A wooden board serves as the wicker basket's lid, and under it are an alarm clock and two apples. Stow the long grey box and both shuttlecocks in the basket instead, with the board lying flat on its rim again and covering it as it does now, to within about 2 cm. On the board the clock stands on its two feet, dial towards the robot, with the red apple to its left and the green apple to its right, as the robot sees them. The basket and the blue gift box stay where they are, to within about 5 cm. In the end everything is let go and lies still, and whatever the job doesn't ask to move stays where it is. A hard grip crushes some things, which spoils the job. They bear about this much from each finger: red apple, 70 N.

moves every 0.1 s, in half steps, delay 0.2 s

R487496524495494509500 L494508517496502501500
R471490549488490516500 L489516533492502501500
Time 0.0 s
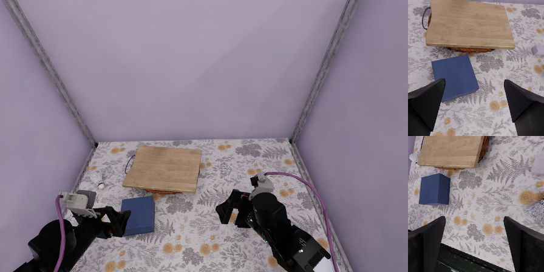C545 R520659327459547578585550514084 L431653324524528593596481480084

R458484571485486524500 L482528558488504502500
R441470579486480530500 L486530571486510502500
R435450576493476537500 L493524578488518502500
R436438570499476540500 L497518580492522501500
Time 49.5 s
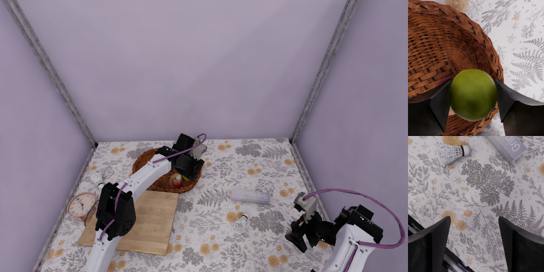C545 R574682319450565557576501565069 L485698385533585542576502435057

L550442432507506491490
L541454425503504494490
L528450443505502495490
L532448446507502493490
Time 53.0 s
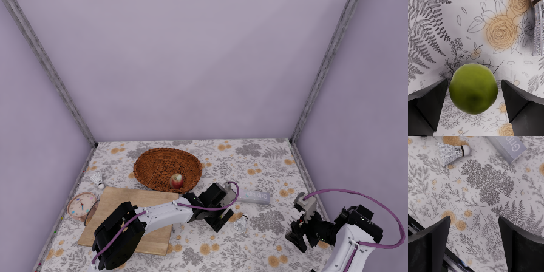C545 R574682319450565557576501565069 L510714342541586532561500421076

L496444499
L498464500
L500464502
L502462502
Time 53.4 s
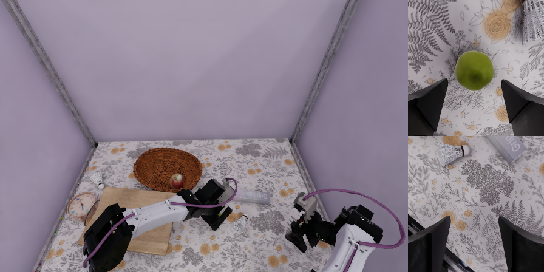C545 R574682319450565557576501565069 L508708341541585532561500421076

L503462505
L507462507505500495500
L507470507505500495500
L505482505
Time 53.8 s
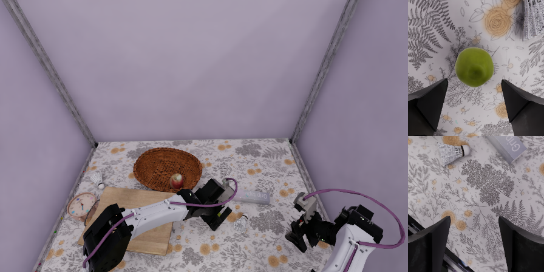C545 R574682319450565557576501565069 L508706341541585532561500421076

hold
L498508500
L498510500
L498510500
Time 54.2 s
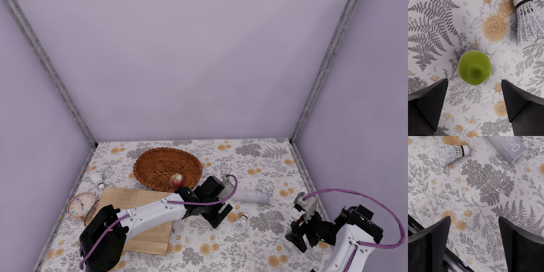C545 R574682319450565557576501565069 L509702342543584534561500421076

L498508500
L498508500
L498508500
L498508500
L498508500
L498508498
L521492495500494500500
L542474492502488498500
L570468487503482496500
L591474482503480496500
L586498474500482500500
L577530472497478504500
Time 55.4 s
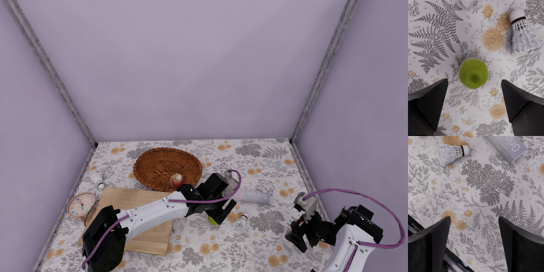C545 R574682319450565557576501565069 L517695343545580540566501425076

L562544478497476506500
L557546484497476504500
L544538490499480504500
L534536490500482502472
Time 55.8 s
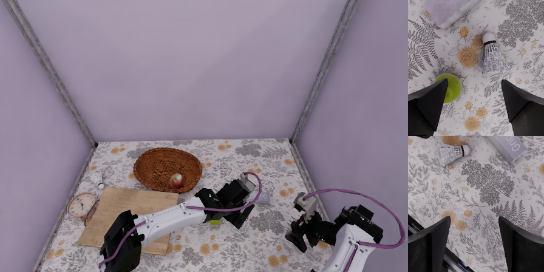C545 R574682319450565557576501565069 L529696339543579543571501429076

L525534491500486502472
L521536493502488502480
L521536493502490502500
L519536493502492502500
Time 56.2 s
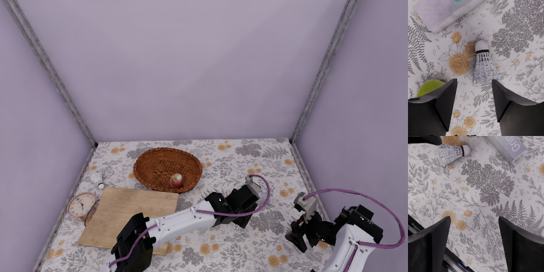C545 R574682319450565557576501565069 L534700339539579547576501435049

L521532493502492500500
L523528491502494500500
L527526492502494498500
L525522493
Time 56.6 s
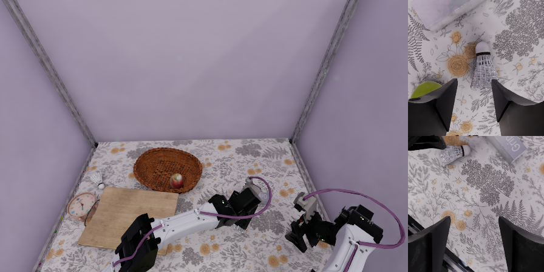C545 R574682319450565557576501565069 L534703339536580548579502438049

L519520495
L517516494
L517512496
L515512496
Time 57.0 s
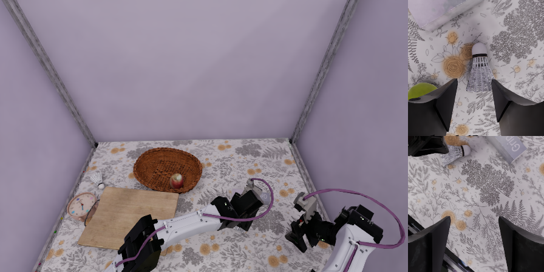C545 R574682319450565557576501565069 L536705339536579549580502439049

L515514496
L511516493
L509512495
L504502499
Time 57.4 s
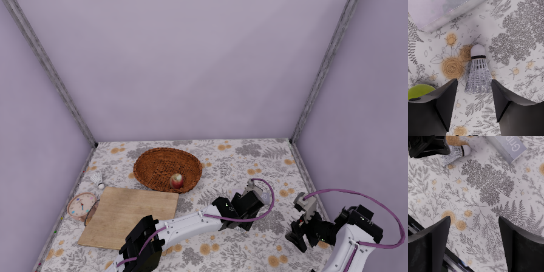C545 R574682319450565557576501565069 L537705339536579550580502440049

L501496504
L501494504
L502494502
L500496500
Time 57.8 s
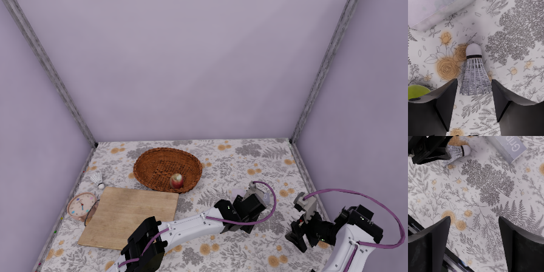C545 R574682319450565557576501565069 L538707337536579550580502440049

hold
hold
hold
L508514515500502500500
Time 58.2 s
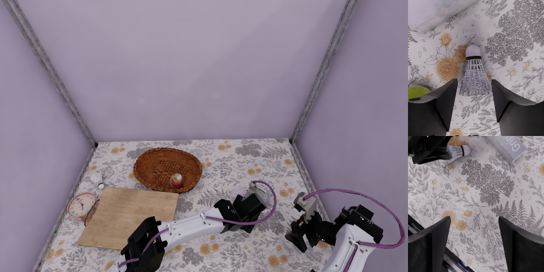C545 R574682319450565557576501565069 L538706338536579550580502440049

L516530528500506500500
L521550537
L517570539
L508574531497504506500
L509564525497506504500
L508536515498506500500
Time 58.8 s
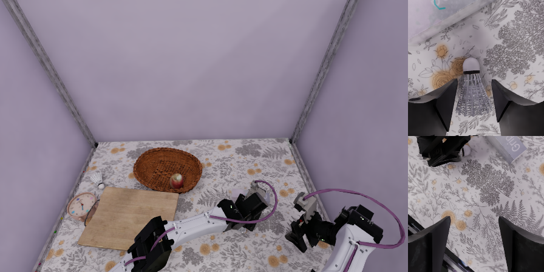C545 R574682319450565557576501565069 L541714342536578551580502440049

L509512509498506498500
L500500500500500500500
hold
hold
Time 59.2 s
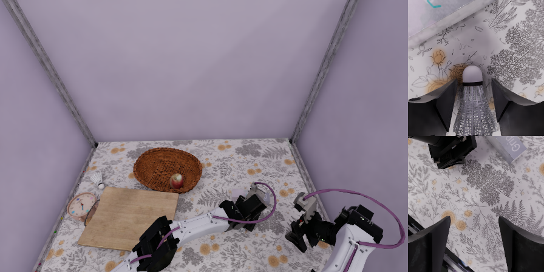C545 R574682319450565557576501565069 L542718343536579551580502440049

hold
L496502499500500500488
L496502501500500500488
L494504501500500500460
L494504499500500502462
L492506499500500502471
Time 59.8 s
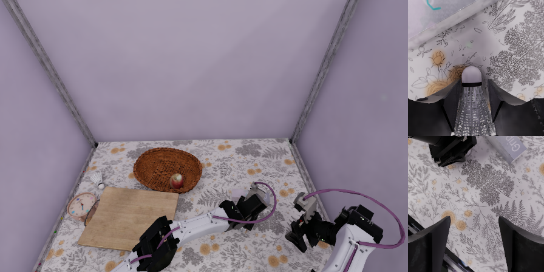C545 R574682319450565557576501565069 L543718344536578551580502440031

L492504499498500502471
L492504499498500502471
L492504499
L492504499
L488476496
L485450494
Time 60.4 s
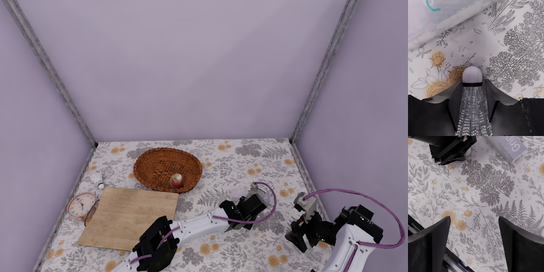C545 R574682319450565557576501565069 L543718344536578551580502440030

L481420491
L477390489
L487392494
L500398500503500492490
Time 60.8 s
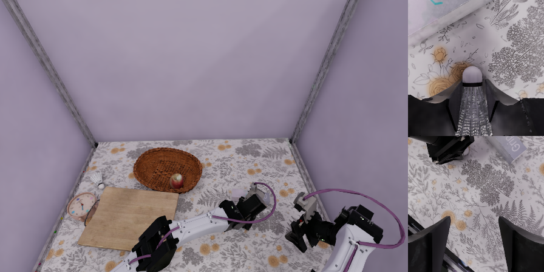C545 R574682319450565557576501565069 L540717342532581549580504440030

L504416503505500491490
L504436503503500492490
L504448503503500494490
L504448503503500494490
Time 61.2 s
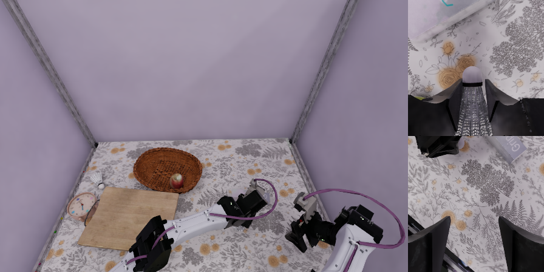C545 R574682319450565557576501565069 L539710342533580549580504440030

L507450505503500492490
L507458505503500492490
L504472503
L502490502
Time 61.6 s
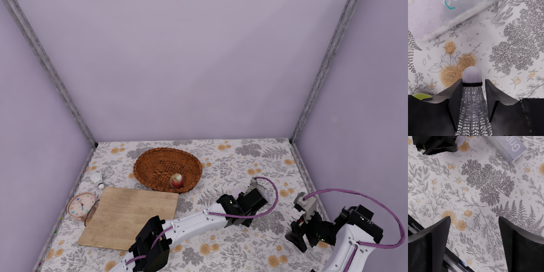C545 R574682319450565557576501565069 L539706342534580550580503440030

hold
L500512500
L500512500
L500512500
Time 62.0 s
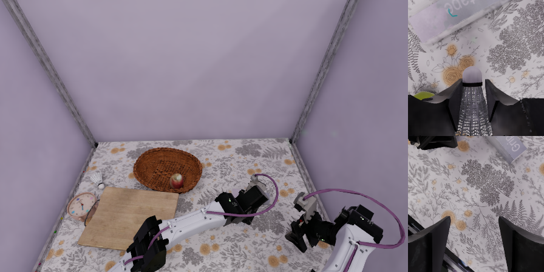C545 R574682319450565557576501565069 L540702342536578551580502440030

L500512500
L500512500
L500512500
L500512500
L500510500
L480486513
L460462529500504502490
L427436548
L400410563500508502490
L397406560502510500490
L408414552502512498490
L420442537502514500490
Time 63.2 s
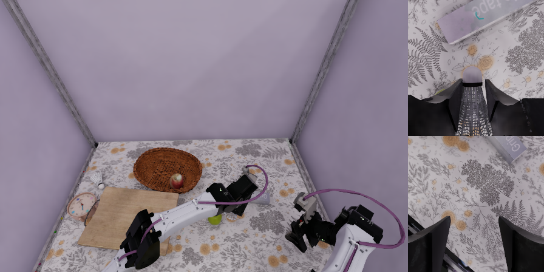C545 R574682319450565557576501565069 L528694353535579550582501442030

L449476517499516504490
L451494516499516506490
L446496523499516504490
L431492533500516502490
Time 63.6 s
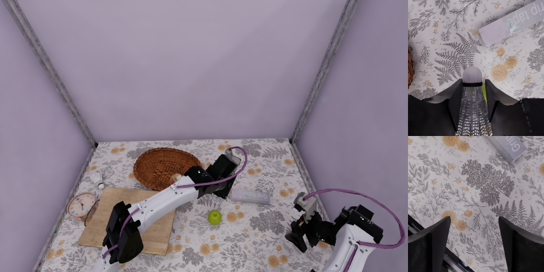C545 R574682319450565557576501565069 L517687360536578551581501442030

L443478533502512498490
L444470541507512495490
L448474537507514495490
L441484536505516497490
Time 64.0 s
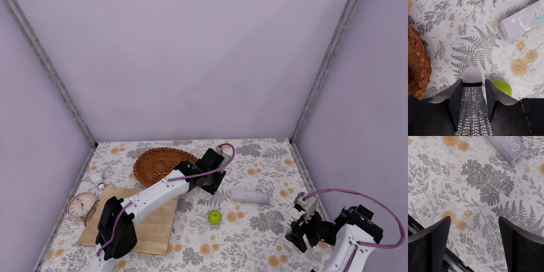C545 R574682319450565557576501565069 L507688365534581548580501441030

L452488530505514497490
L447488535505514497490
L447486535506516497490
L442484536506518497490
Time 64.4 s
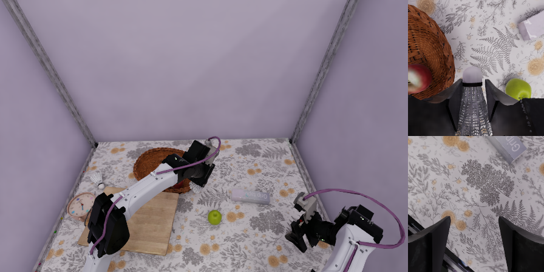C545 R574682319450565557576501565069 L497687372535581548580501440030

L453484530506516497490
L449484531505514497490
L449486533505516497490
L442486536505516497490
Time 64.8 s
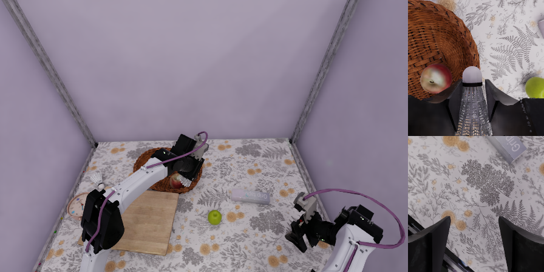C545 R574682319450565557576501565069 L486687380536580547579501438030

L453486530505516497490
L451486534504514499490
L453486534504516499490
L448488539503518496490
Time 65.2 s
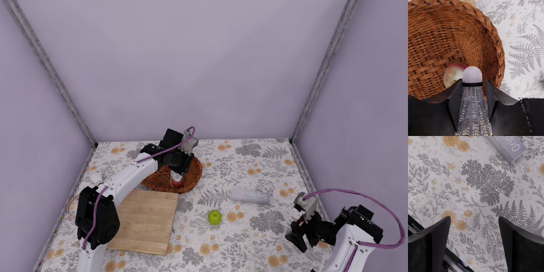C545 R574682319450565557576501565069 L475687387537580547578500438030

L457498532502516498490
L451514534498516500490
L451532532494516501490
L448536537492518501490
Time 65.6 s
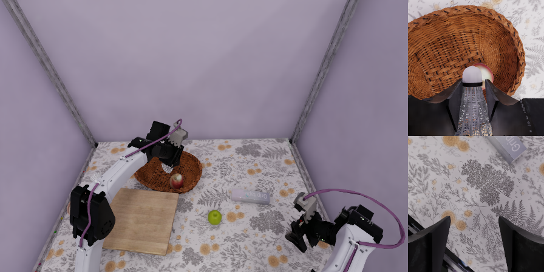C545 R574682319450565557576501565069 L465681394539577550577502437030

L458534528494516501490
L452536530494516501490
L452536528494516501490
L451536536494518499490
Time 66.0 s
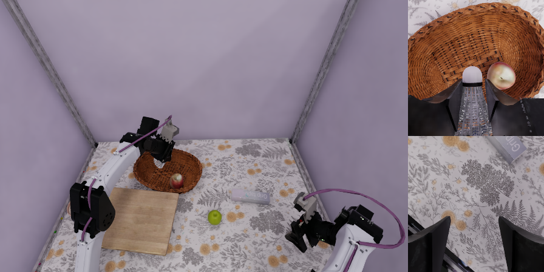C545 R574682319450565557576501565069 L455683400540578549577502436030

L460538529494516499490
L459556523492516499490
L463570519492516499490
L471572520492518499490
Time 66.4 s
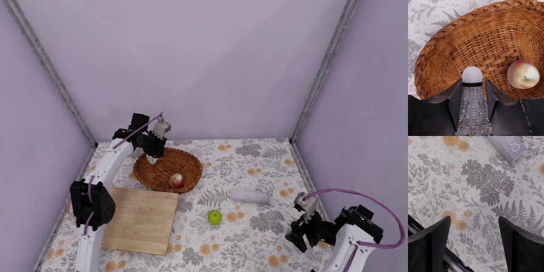C545 R574682319450565557576501565069 L446685407540577549576502435030

L479588517494516497490
L488598511496514497490
L504608501496514497490
L514614500499512496490
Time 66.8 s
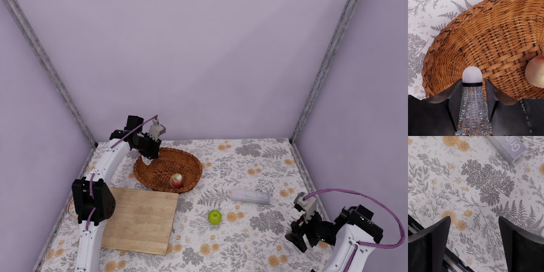C545 R574682319450565557576501565069 L440693410541579546574501433030

L520592505505512495490
L519582509507512495490
L517564508507510495490
L519554509507510495490
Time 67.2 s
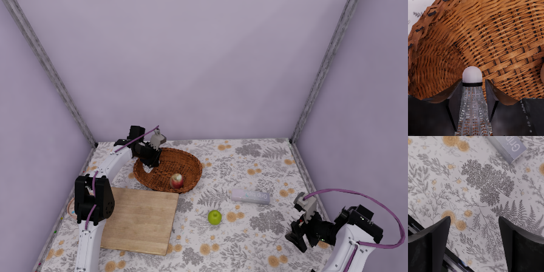C545 R574682319450565557576501565069 L439709409541581543573499432030

L518546502503510494490
L517542496501510496490
L517538494499510496490
L516538490497510495490
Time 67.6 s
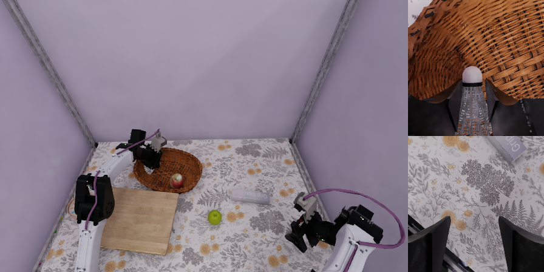C545 R574682319450565557576501565069 L439711411541579546573501432030

L516538488494510497514
L514540486494510497514
L512538487494508497513
L510530489494506497500
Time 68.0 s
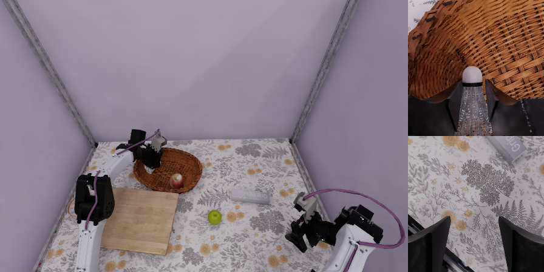C545 R574682319450565557576501565069 L439712411543578546572501431042

L509516495
L506500499
L504492503
L502472502
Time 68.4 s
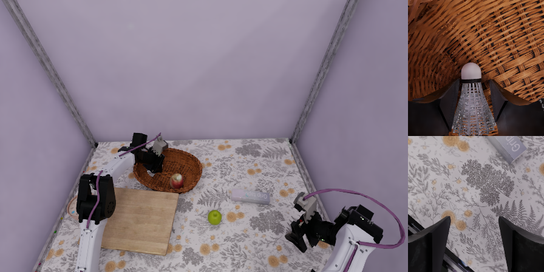C545 R574682319450565557576501565069 L440717410544579543571498429043

L502452502
L502426502
L501400504
L499388504
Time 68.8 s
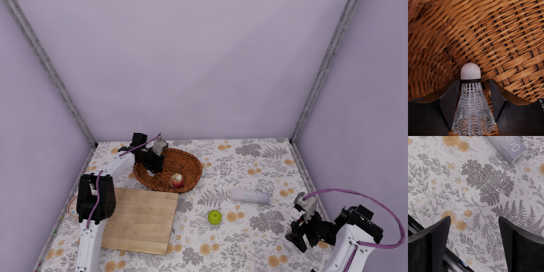C545 R574682319450565557576501565069 L440715409545579542571498429043

L498390498
L498424488
L496454483
L497484481494500503500
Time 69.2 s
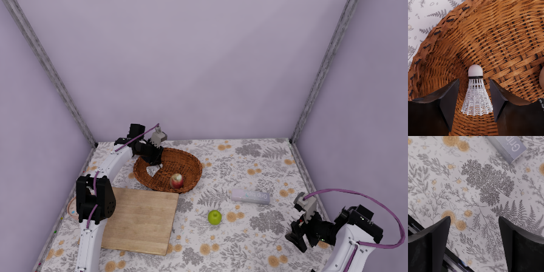C545 R574682319450565557576501565069 L441700413545576546570501429043

L496488483494500503500
L497486490
L497484494
L496482497
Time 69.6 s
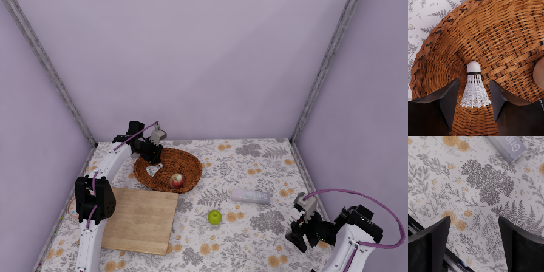C545 R574682319450565557576501565069 L441701411545578543570498429043

L498482502
L498488502
L498492502
L498494502
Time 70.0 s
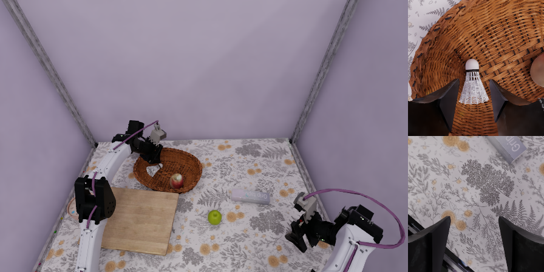C545 R574682319450565557576501565069 L441699410545579542570498429043

L498494502
L497494504
L497496504
L497496504
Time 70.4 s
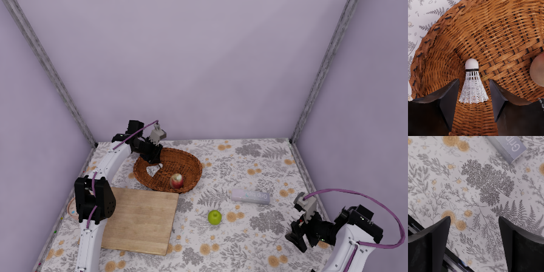C545 R574682319450565557576501565069 L441699410545579542570498429043

L498496502
L498496502
L500496502
L500496502
L500496502
R494508517500492500500 L510490489500488500538
R487518535500484498500 L521486477498478502538
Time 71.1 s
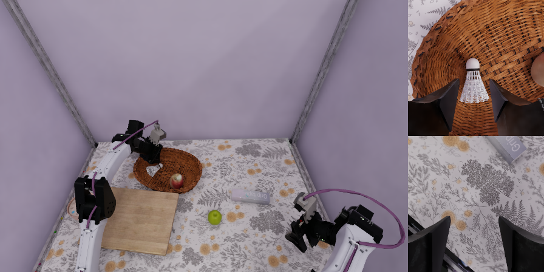C545 R574682319450565557576501565069 L440699410544579542570499429043

R478530558500474500500 L531484464496468501527
R476536573498470500500 L542476459496464499500
R479536576500472500500 L541472467498462500500
R483534582502472498500 L532480470498458500500
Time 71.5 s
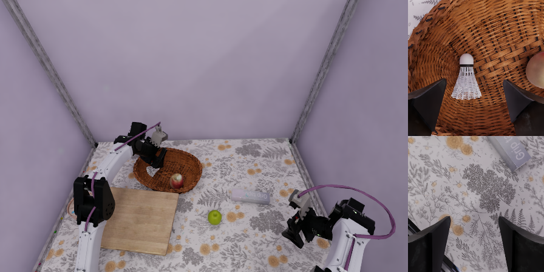C545 R571684323444565552569502572069 L443700406539581543575499434081

R488528589507472495500 L526490469496454499500
R487524591507472495500 L521500467494456499500
R483526591507470495500 L521500465492454499500
R482528590507468495500 L523496465494454499500
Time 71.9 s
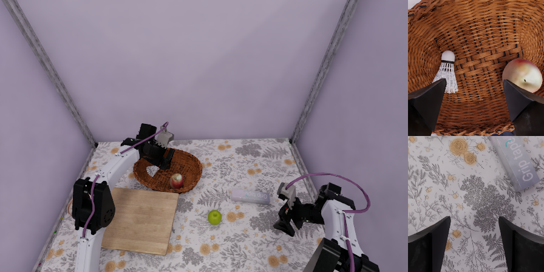C545 R567691334435565540556505583069 L450696400531583547584500445081

R480528586507468495500 L523496465494454499500
R478530586508466497500 L528498459494454501500
R478532586508466497500 L526500457494454501500
R477530582506466497500 L520502454492454501500
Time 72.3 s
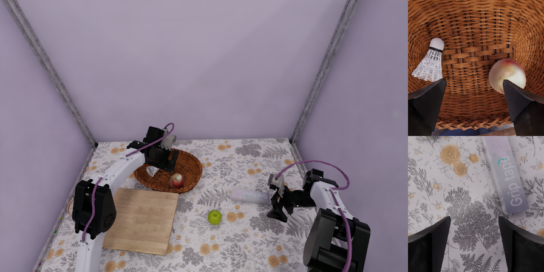C545 R563697348429565528540504591069 L456696395521584549593499462081

R474526571504468499500 L517508448490454503500
R477520553502472498500 L513508449490454503500
R479516537500476500500 L509510453490458503500
R483512524500480500500 L502510458492464503500
